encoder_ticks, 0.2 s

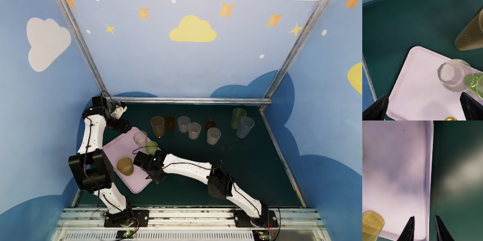R joints 71 142 130 -66 5 113, 192 190 49, 15 17 -97, -67 -71 -22, 29. L joints 16 101 94 -58 17 33, 416 380 187, 47 -16 -87, -35 -94 -1, 97. Camera -115 65 879, 64 -1 -77, 0 -100 2
2854,3658,3528,1301,2108,3336,29,2235,3199,3118,1391,2244,2426,97

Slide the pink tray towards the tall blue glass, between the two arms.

2854,3671,3502,1336,2112,3342,28,2235,3199,3118,1391,2244,2426,98
